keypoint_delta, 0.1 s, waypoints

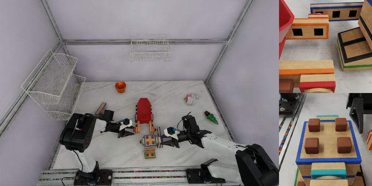R 131 765 293, -93 37 -7, -7 1 100, 31. L -41 827 380, 93 38 0, 1 -1 -100, 37. Camera 878, 0 76 65, 100 0 0

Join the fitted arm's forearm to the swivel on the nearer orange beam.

R500501500498499531502497469 L501500503499500506499500497
